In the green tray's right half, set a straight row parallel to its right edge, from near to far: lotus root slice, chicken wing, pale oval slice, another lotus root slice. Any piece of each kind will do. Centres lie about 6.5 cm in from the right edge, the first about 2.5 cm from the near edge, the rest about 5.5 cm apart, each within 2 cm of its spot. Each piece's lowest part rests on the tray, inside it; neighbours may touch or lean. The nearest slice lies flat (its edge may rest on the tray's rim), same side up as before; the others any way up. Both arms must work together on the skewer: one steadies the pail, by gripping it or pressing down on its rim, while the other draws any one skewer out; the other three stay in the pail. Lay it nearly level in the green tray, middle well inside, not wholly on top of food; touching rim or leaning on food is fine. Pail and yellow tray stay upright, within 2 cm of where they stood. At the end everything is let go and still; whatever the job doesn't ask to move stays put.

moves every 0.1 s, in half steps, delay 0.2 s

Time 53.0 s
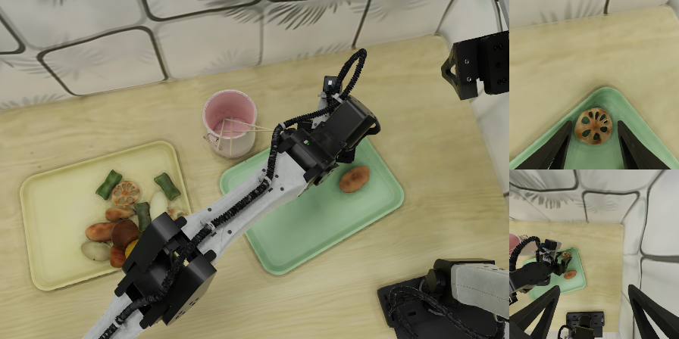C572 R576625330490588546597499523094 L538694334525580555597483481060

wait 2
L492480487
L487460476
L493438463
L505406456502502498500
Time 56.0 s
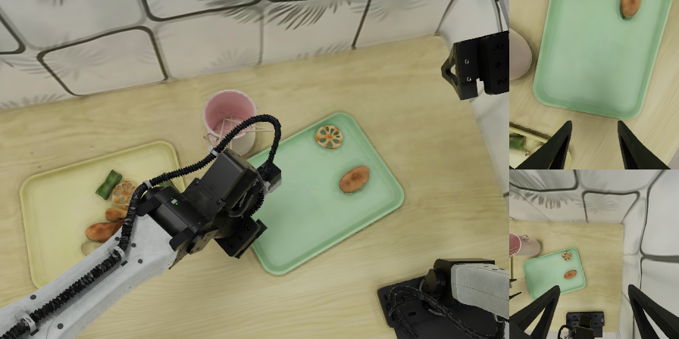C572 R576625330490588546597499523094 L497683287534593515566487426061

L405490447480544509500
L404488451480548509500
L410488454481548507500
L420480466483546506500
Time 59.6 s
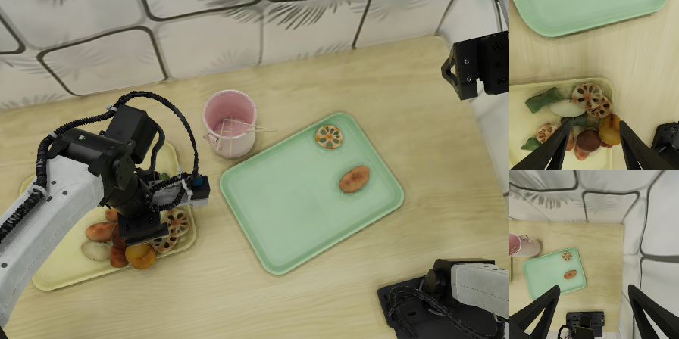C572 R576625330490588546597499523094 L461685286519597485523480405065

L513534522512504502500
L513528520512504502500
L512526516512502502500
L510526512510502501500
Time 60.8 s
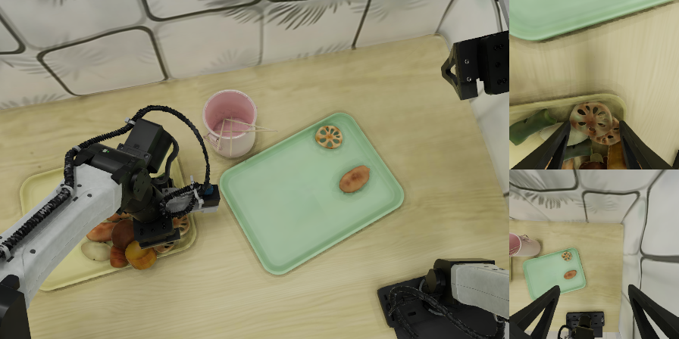C572 R576625330490588546597499523094 L464694287520597487520483403065

L504512511506500503500
L505510509506500503500
L503508509506500503495
L501504506505500505495
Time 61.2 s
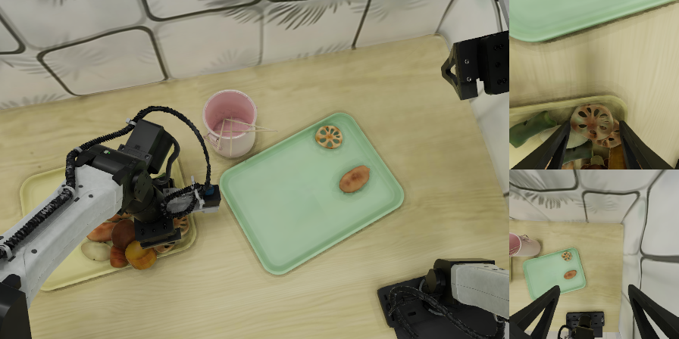C572 R576625330490588546597499523094 L464695287520597488519484403065

L497502506504500503492
L497500504502500502492
L498500502502500502492
L498500502500500502492
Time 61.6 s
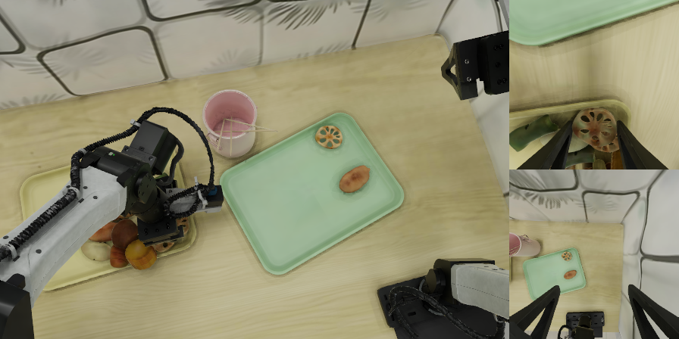C572 R576625330490588546597499523094 L465696288519598490519486403057

L498500502500500502495
L498500502500500500495
L498500502500500500506
hold
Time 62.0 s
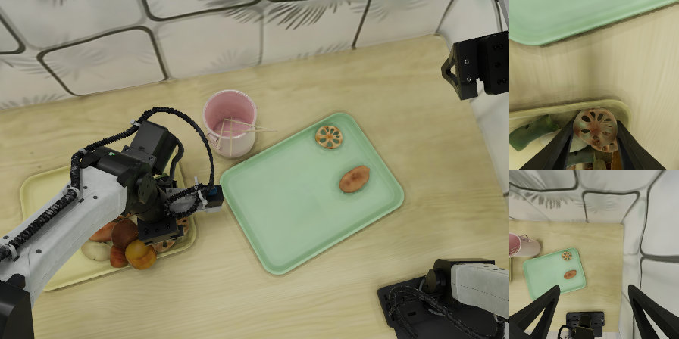C572 R576625330490588546597499523094 L465696288519598490520486403055

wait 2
L498476502
L498454500
L500426500
L503402496
L517396466499488496500
L532396434499478494500
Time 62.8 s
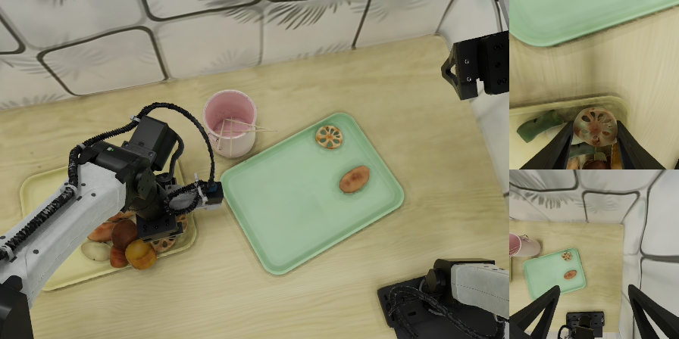C572 R576625330490588546597499523094 L465693289518598490520486403055

L550428412495470491500
L558462408494464489500
L551492415490462488500
L567500441492456485500
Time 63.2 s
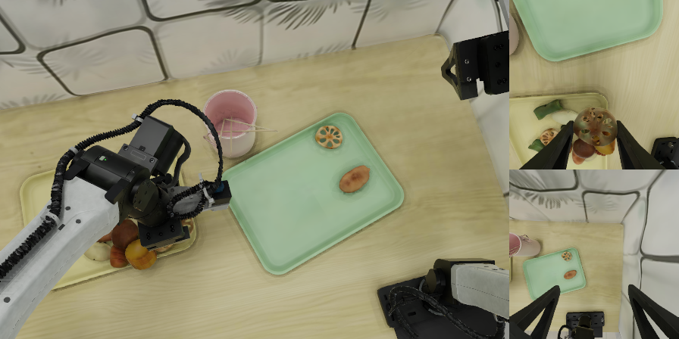C572 R576625330490588546597499523094 L470681283519598494527489404055

L586492466499450480500
L581484484503458478500
L587480497504456476500
L594478508504454474500
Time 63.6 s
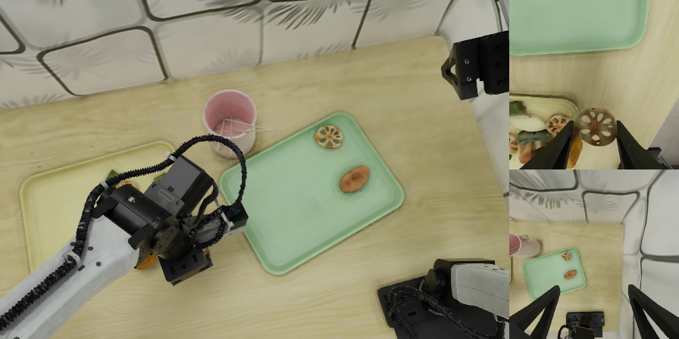C572 R576625330490588546597499523094 L478684272519598492543484411055

L587480511504460476500
L593482524503460478500
L597484539501460480500
L602482548503460478500
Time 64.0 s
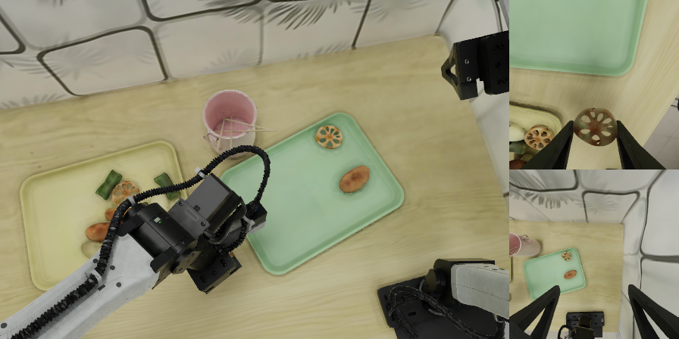C572 R576625330490588546597499523094 L488684271525597497558483421055

L603478556507462479500
L601476558507462479500
L604474564507464481500
L578474548507472483500
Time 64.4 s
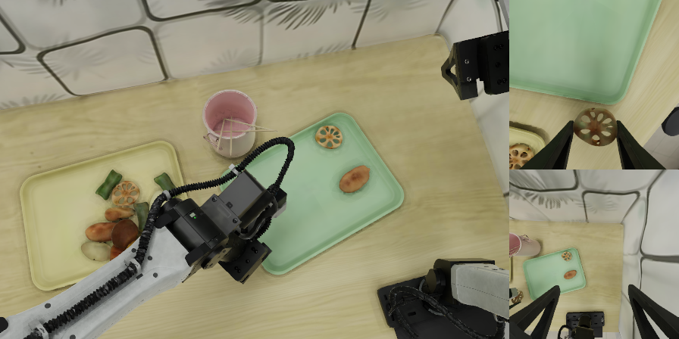C572 R576625330490588546597499523094 L500686276529596501571480432055

L578476546507472483500
L580478546507470483500
L599478555509468483500
L578478544509476483500
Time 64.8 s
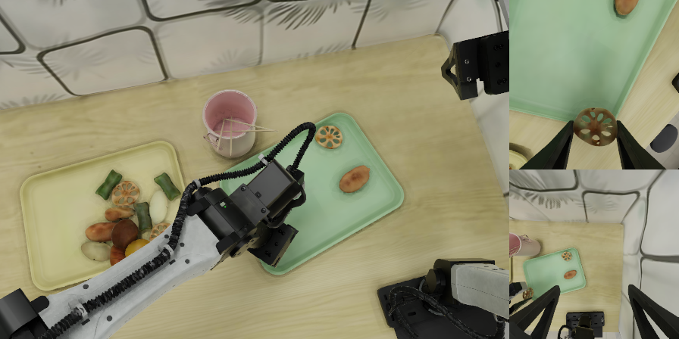C572 R576625330490588546597499523094 L511686282532595506579477443055

L579476542509474483500
L583476543509472483500
L599478551511468483500
L577480538508476485500
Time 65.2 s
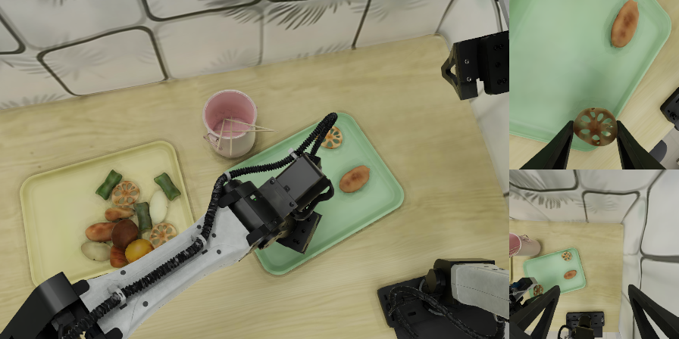C572 R576625330490588546597499523094 L521687288533594512585476454055

L578482536508472485500
L581482539508468485500
L599482543511466483500
L600488535508464485500
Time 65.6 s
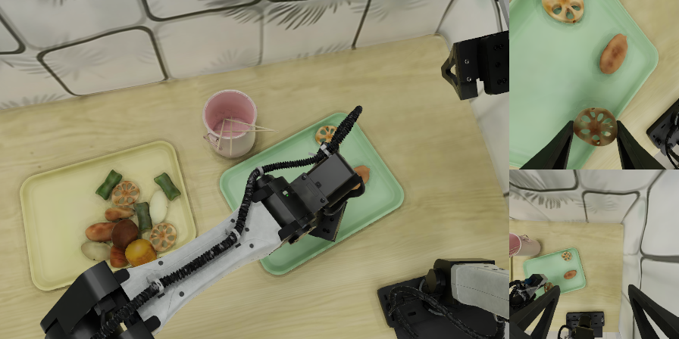C572 R576625330490588546597499523094 L532688293534592518590474464055

L587492527506464487500
L571492523505466491500
L554492518505470493500
L542496516505476495500
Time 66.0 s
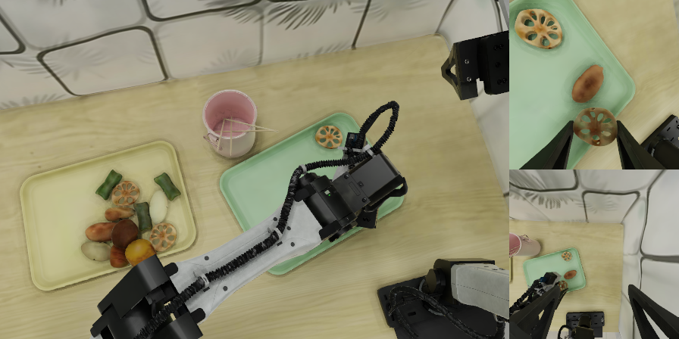C572 R576625330490588546597499523094 L548688298536589527592469477055

L530502513505480495500
L525504510503484496500
L521504507503488496500
L519494505505492497500
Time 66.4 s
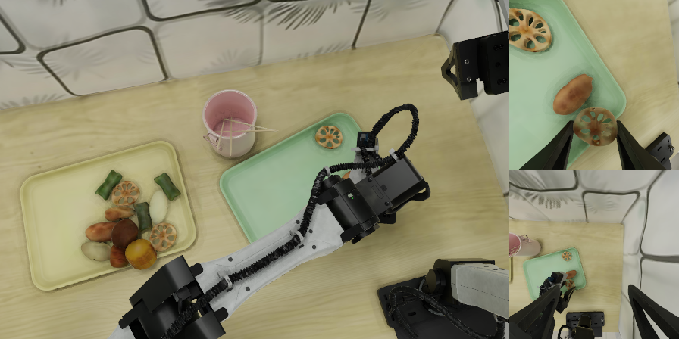C572 R576625330490588546597499523094 L554690300535588533594468487055

L514494502505494497500
L512496502505496497500
L512500502505498495500
L512508504505498495500
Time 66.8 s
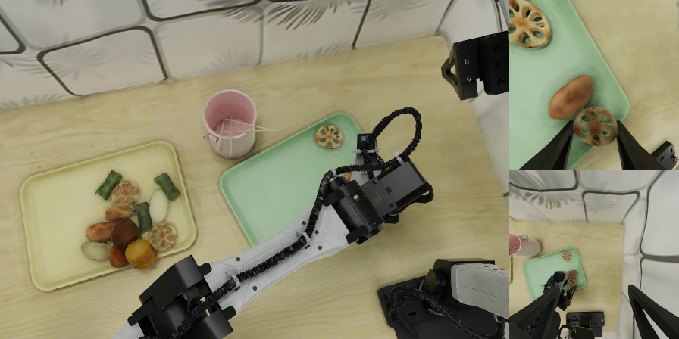C572 R576625330490588546597499523094 L555692301533588534594469490055

L512506504505500495500
L516496504505500495500
L519488507505500493500
L519488507505500493500
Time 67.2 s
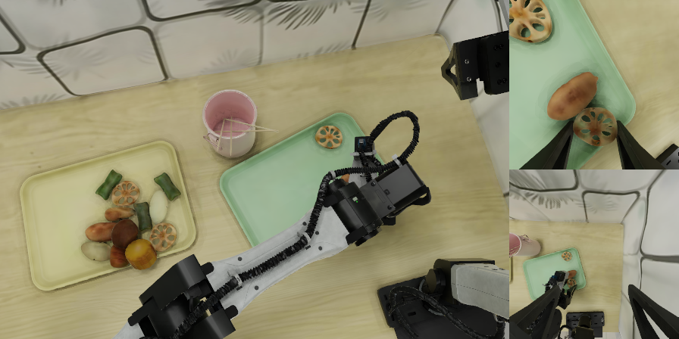C572 R576625330490588546597499523094 L554695300531589533595470491055

L519488507505500493500
L519486507505500493500
L519486507505500493500
L516486504505500493514
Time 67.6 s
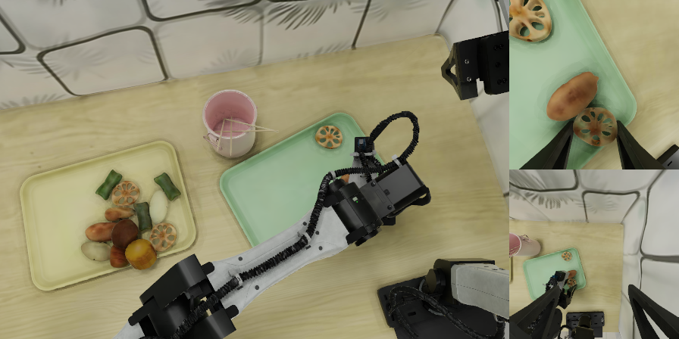C572 R576625330490588546597499523094 L554695300531589533595470491055

L510490501505500495507
L506494501
hold
L496500499
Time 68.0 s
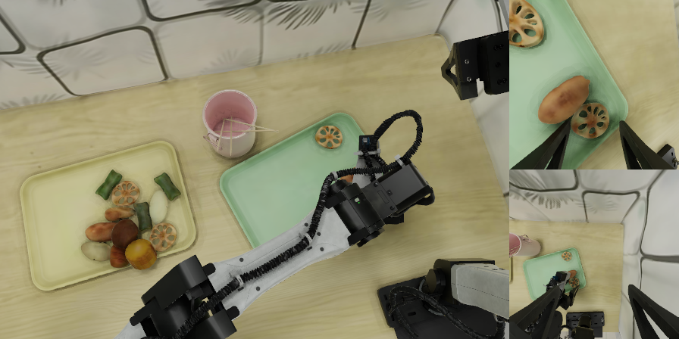C572 R576625330490588546597499523094 L557694301534587535594467490064

L494500499
L494502499
L494500499
L496496499
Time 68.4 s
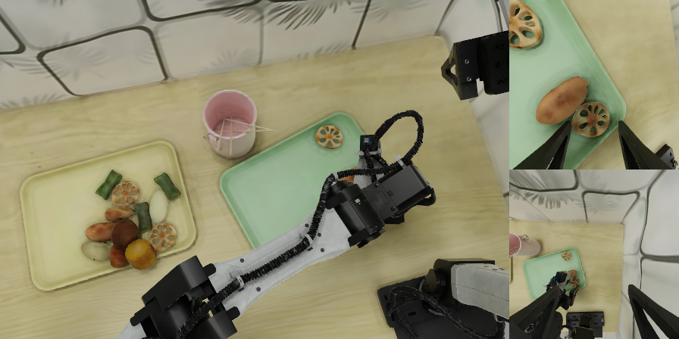C572 R576625330490588546597499523094 L557694301535587536594467490062

L498492500
L500492500
L498492502
L498492500
L500492500
L500492500
L500492500
L498492500
L500492500
L500494500
L500494500
L491472493
L484450485
L467426479
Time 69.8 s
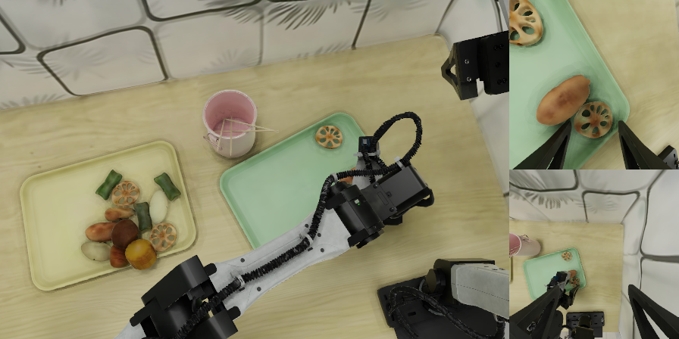C572 R576625330490588546597499523094 L556695301534587536594467490062

L455410477
L433434472499502504500
L421464472497504508500
L413492471496506512500
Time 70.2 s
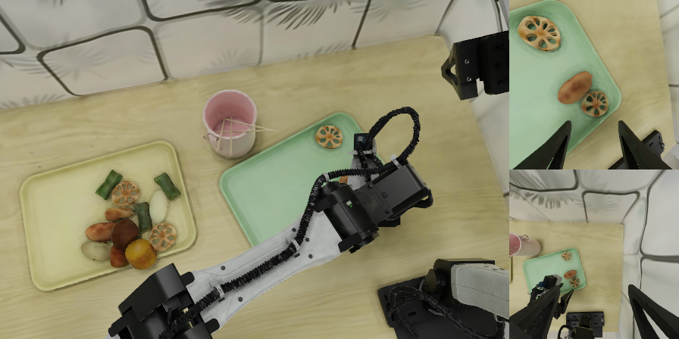C572 R576625330490588546597499523094 L552683298535586536594466490062

L446504484499508508500
L449506492501508504500
L444506494502508502500
L427510487501510504500
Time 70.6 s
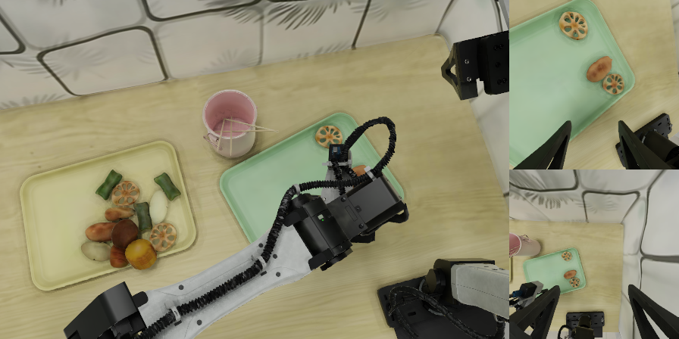C572 R576625330490588546597499523094 L539680291530589533595472489062

L448500494502510500500
L450496495504510499500
L447500490502512500500
L430508481499512504500
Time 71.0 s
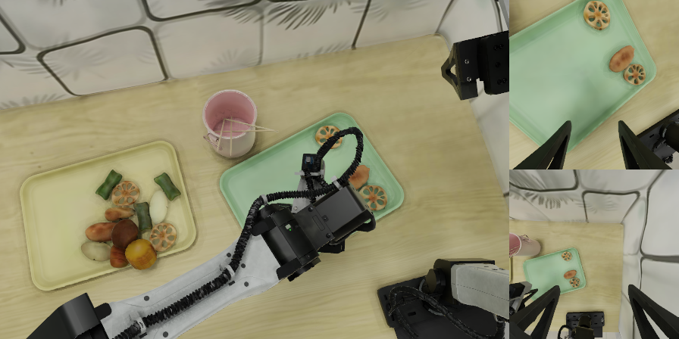C572 R576625330490588546597499523094 L527682287527591533596476487062

L449504488500510502500
L449504488500510500495
L446504484500512500495
L429508477499512504500
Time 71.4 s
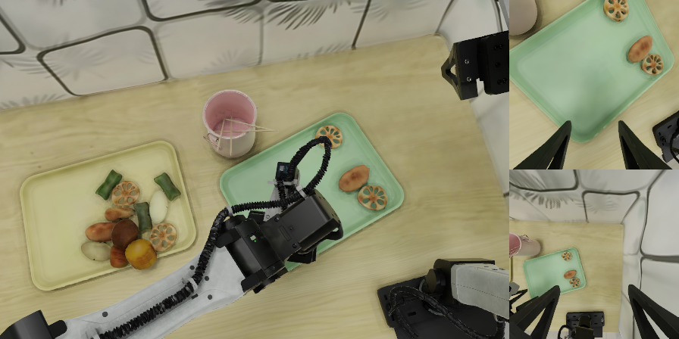C572 R576625330490588546597499523094 L516682284524591532597480484061

L448504484500510502500
L449502486500510502500
L444504485497512504500
L426508481497512508500
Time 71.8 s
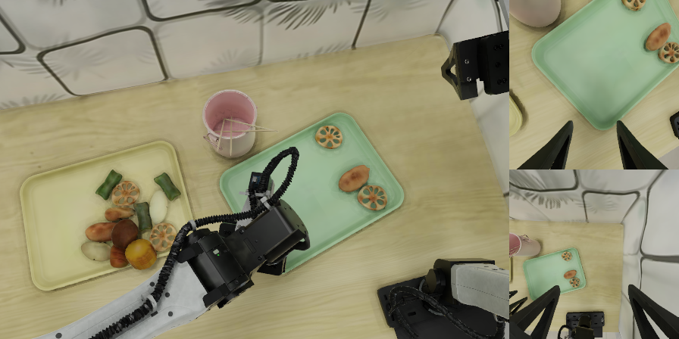C572 R576625330490588546597499523094 L505682280523592532597483481058

L442504485497510506500
L438506493493512507500
L429510499490514511500
L413514503488516514500
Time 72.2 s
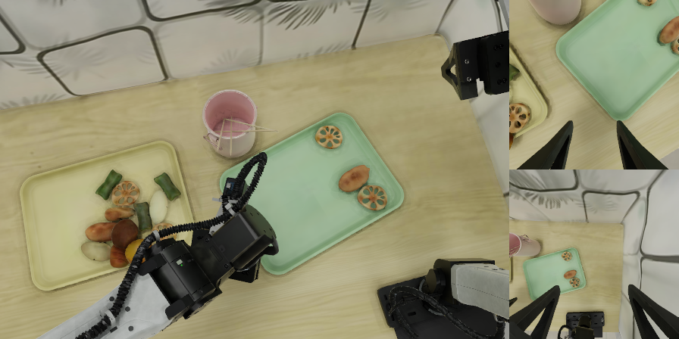C572 R576625330490588546597499523094 L494681278521592534597485479058

L430514496488516512500
L435512500486518512500
L432514508484520514500
L419514516482520513500
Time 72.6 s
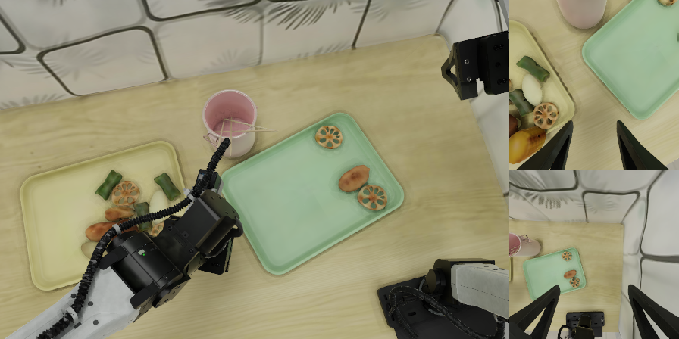C572 R576625330490588546597499523094 L482681281518593533597490477058

L438512509482520511500
L446506512482522509495
L451502519485524508495
L449500531485522508500
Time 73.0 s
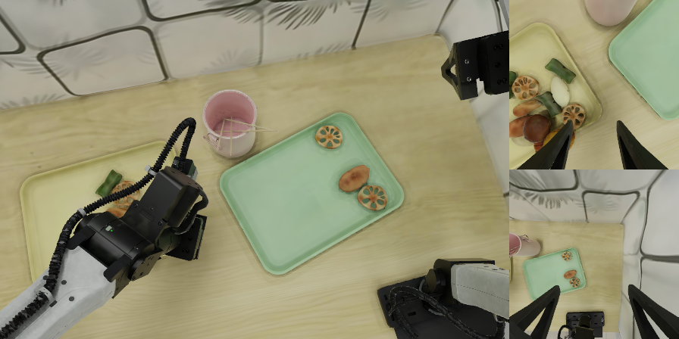C572 R576625330490588546597499523094 L470682286512595528596496474057

L453504529485520508500
L476512513483518506500
L483516508483518504500
L485514506484516502500
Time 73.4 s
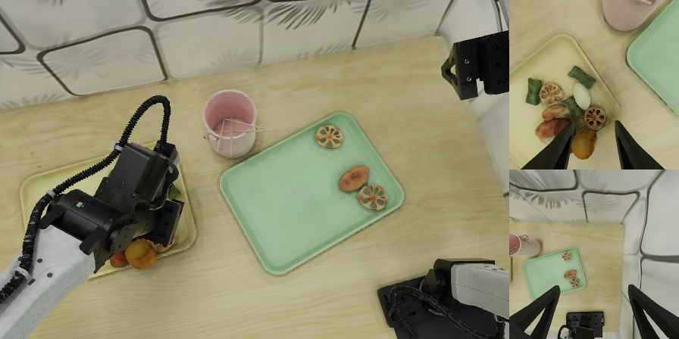C572 R576625330490588546597499523094 L461680292509596527595500469053

L484512512484512502500
L486512512484510500500
L491514509484510500500
L491514505486510500500
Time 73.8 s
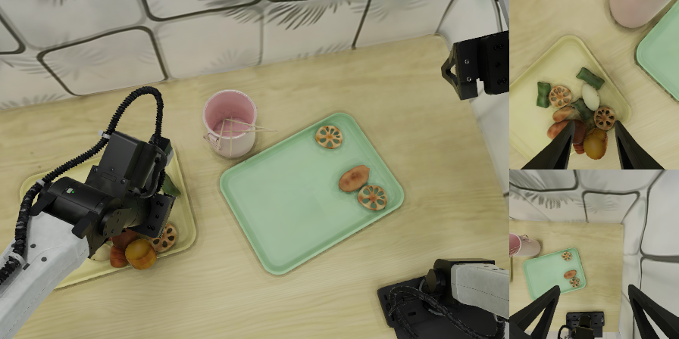C572 R576625330490588546597499523094 L457680294507597525594502465053

L493514503486510500500
L493514505486508498500
L493514505486508498500
L498514502486506498500
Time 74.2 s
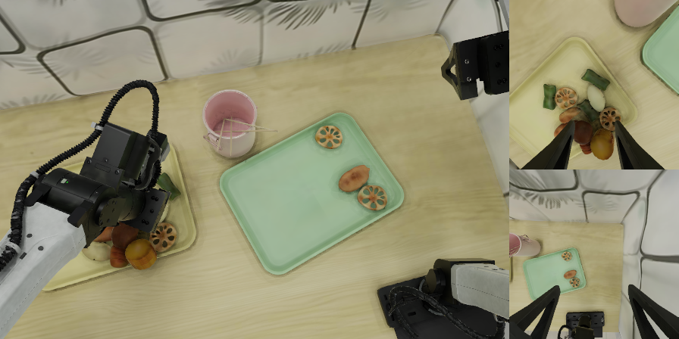C572 R576625330490588546597499523094 L455680296506597523593503463053

L504514499486506496500
L507514497486504496500
L507514497486504496500
L507514497486504496500
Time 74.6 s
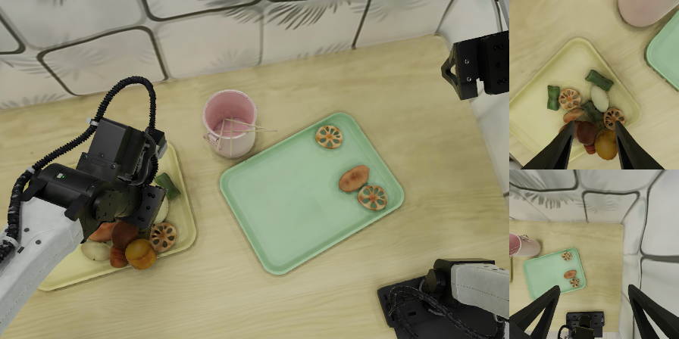C572 R576625330490588546597499523094 L454680297505597523592504462053

L505512497488504496500
L503508494492502497500
L503502496
hold
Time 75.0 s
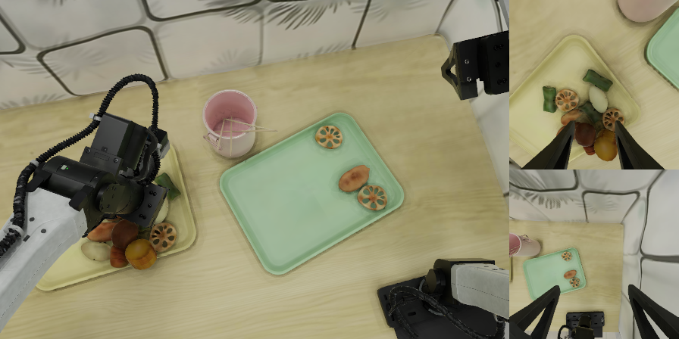C572 R576625330490588546597499523094 L454681297507598518592501460053

hold
hold
hold
hold
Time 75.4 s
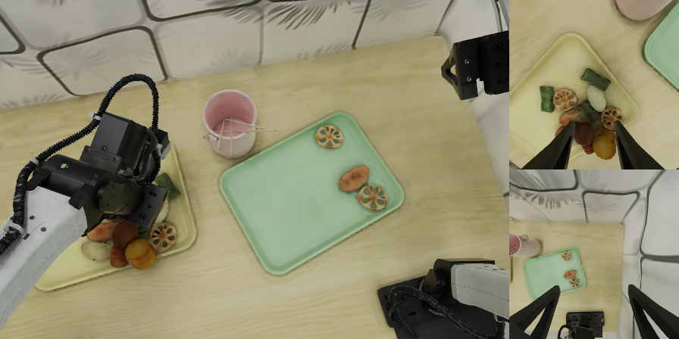C572 R576625330490588546597499523094 L455681296508598517592500460053

L503522505
L510540512
L510552512502498500495
L510556512502498500495
L509552509
L508546513
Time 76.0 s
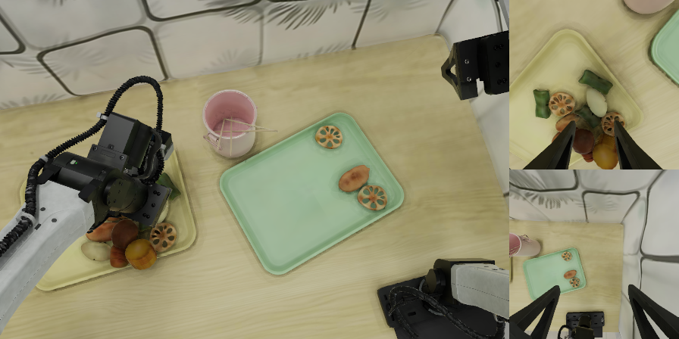C572 R576625330490588546597499523094 L455686297507599514592499460050

L507536509506498499500
L507532507506498499500
L505530505
L505530505
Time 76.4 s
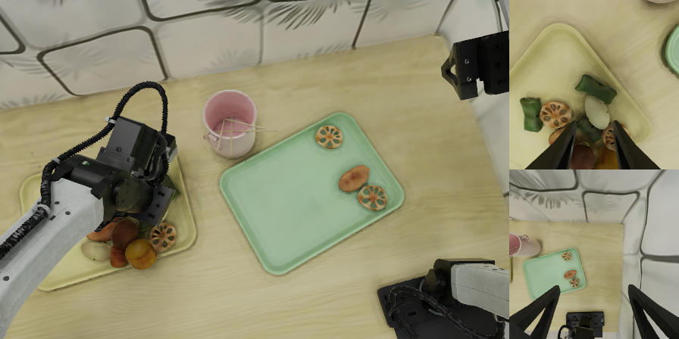C572 R576625330490588546597499523094 L455691298507599515592499460049

L506532503
L506526503
L504524501
L504524501
